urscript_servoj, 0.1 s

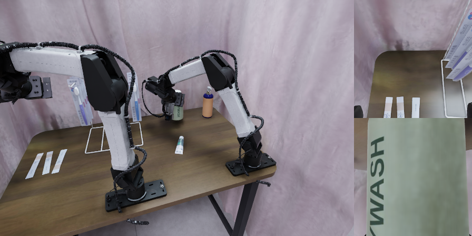R joints 37 123 97 -49 52 -111, 441 -62 110, 60 -53 -60, 64 77 -4, 70. L joints 63 91 96 -60 47 48, 279 507 300, 83 1 -56, 0 -100 -2, 94. Camera -458 237 559, 82 -27 -50, -32 -95 0
servoj([0.6530, 2.1385, 1.6846, -0.8598, 0.9077, -1.9459]) # right
rq_move(64) # right
servoj([1.1057, 1.5937, 1.6671, -1.0399, 0.8255, 0.8465]) # left
rq_move(0) # left

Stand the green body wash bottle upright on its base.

servoj([0.6554, 2.0918, 1.6575, -0.7844, 1.0073, -1.9812]) # right
rq_move(177) # right
